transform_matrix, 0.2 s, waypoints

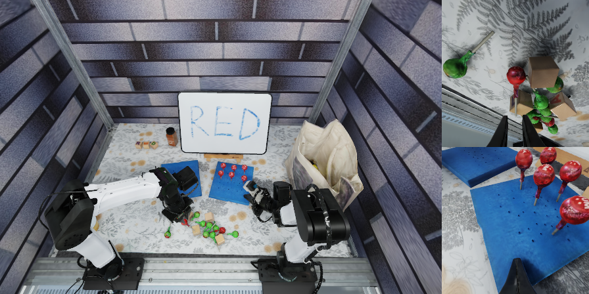R 275 -182 31, 53 68 -51, 80 -60 4, 0. L 160 67 74, -17 -18 -97, 75 -66 -1, 17. Camera -142 -76 873, 64 0 -77, 0 -100 0
right matrix: 0.278 0.799 0.532 0.275 0.425 -0.600 0.678 -0.182 0.861 0.038 -0.507 0.031; gripper: 0.000
left matrix: 0.640 0.750 -0.168 0.160 0.727 -0.662 -0.182 0.067 -0.248 -0.005 -0.969 0.074; gripper: 0.017

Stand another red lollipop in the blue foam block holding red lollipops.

right matrix: 0.338 0.794 0.504 0.266 0.430 -0.607 0.668 -0.183 0.837 -0.009 -0.547 0.020; gripper: 0.001
left matrix: 0.642 0.750 -0.160 0.160 0.726 -0.662 -0.186 0.064 -0.245 0.003 -0.970 0.056
